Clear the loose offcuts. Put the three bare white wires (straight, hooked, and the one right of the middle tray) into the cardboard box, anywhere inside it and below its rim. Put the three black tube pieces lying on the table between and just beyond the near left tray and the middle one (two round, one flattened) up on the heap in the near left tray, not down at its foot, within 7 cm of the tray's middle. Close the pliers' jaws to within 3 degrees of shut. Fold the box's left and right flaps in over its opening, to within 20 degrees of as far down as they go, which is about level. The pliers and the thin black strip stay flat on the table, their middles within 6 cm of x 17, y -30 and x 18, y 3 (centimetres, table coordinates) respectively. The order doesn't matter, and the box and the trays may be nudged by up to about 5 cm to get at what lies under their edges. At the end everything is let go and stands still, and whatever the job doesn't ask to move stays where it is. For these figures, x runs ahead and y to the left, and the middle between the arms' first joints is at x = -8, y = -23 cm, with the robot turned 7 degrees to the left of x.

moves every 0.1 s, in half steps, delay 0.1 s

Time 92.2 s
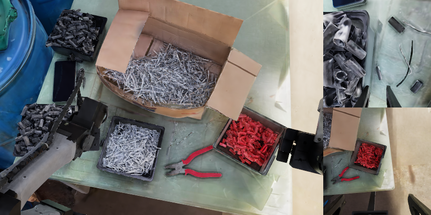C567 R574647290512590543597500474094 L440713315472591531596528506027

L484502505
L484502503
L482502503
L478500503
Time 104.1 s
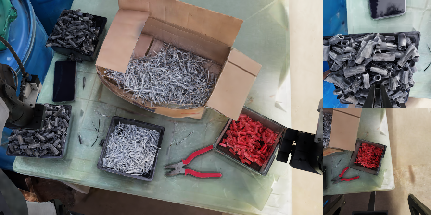C567 R574647290512590543597500474094 L413700322502599514600499493011

L498494502
L498494502
L498496502
L498496502
L498496502
L500496502
L498496502
L498496502
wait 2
L500498502500500500516
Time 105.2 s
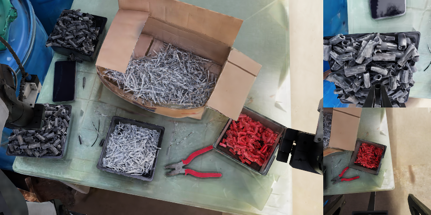C567 R574647290512590543597500474094 L413700322501599514600500493011

L500498502500500500516
L500500500500500500510
hold
hold
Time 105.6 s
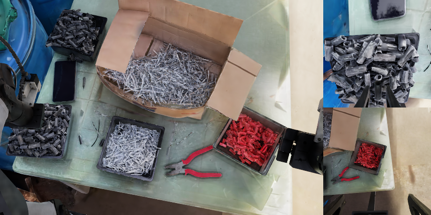C567 R574647290512590543597500474094 L413699322501599515600500493026

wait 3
L512482495502510500500
L522464493506520500500
L543452487510534499500
L561450484514544497500
L581472477514552495500
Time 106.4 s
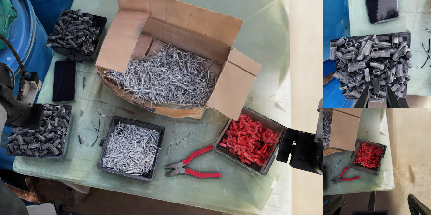C567 R574647290512590543597500474094 L415694322501598520599502485026

L589494473512554493500
L592526466508554492500
L594542466507554490500
L567536480506540492500
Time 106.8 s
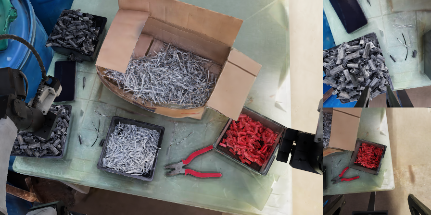C567 R574647290512590543597500474094 L428691317509596526592502460026

L563536488509538491500
L566540492513540491500
L562540490509536491500
L561546488511536489500
